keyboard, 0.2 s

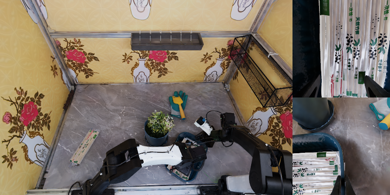R 284 816 408, -62 73 29, 58 17 80, 6. L 165 850 277, 7 97 22, 85 5 -53, 77. Camera 882, 0 76 65, 100 0 0

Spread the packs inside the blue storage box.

R> x6 L> x1
